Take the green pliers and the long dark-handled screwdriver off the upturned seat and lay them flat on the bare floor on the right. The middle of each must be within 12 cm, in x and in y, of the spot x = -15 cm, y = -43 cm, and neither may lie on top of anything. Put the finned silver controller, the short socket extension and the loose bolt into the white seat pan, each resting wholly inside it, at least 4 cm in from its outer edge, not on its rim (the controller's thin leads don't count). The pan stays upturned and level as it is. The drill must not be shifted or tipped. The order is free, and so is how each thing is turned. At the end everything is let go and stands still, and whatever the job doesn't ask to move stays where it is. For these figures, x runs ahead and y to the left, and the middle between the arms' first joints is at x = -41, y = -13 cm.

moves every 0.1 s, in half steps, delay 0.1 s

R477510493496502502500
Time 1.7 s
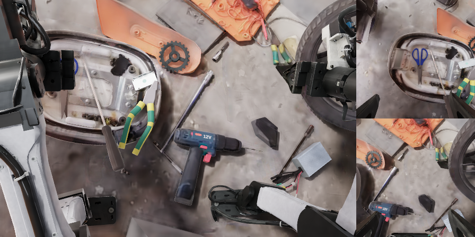C573 R608646314495589545600503504092 L471645307496588548600501507092

R455520489494504501500
R437526483492508503500
R434522481494514503500
R436520481494520503500
R437522483494522503500
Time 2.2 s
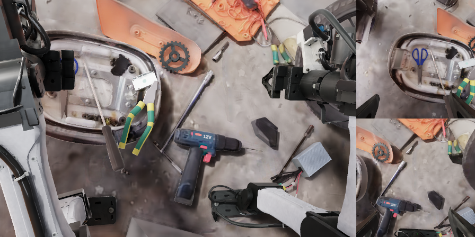C573 R596651311493592539600505506092 L471645307496588548600501507092

R439524485494524503500
R439526485494524503500
R437526485493524505500
R437526485493524505500
R435528487491522505500
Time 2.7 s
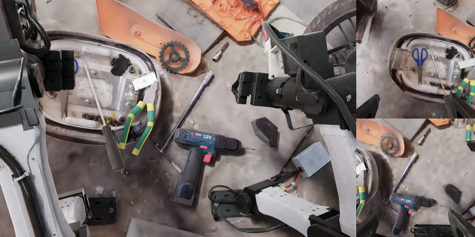C573 R580657306493594533600508499092 L471645307496588548600501507092

R435530489489522505500
R433532491489522505500
R433532491491522505500
R431532489492522503500
R431532487492522503500
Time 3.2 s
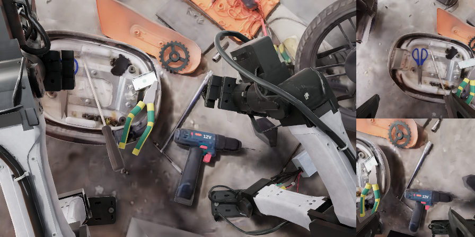C573 R565663303491596526599511492092 L471645307496588548600501507092

R431532489491522505500
R431532489491522505500
R431532487491520505500
R427532484491520505500
R425530484491520507500
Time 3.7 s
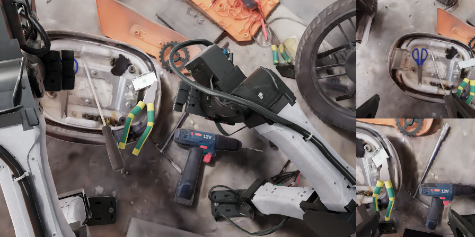C573 R550670299491597521598513483092 L471645307496588548600501507092

R423528486491518509500
R421526485491518511500
R423520488493516511500
R441508492495514510500
R446500494497512510500
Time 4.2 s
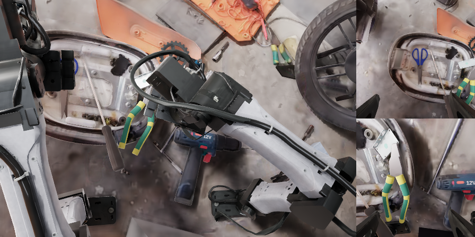C573 R537678295491599514596513475092 L471645307496588548600501507092

R446496498499512512500
R446498498499510510500
R452498497499508510500
R462494500499506508500
R466492500501506508500
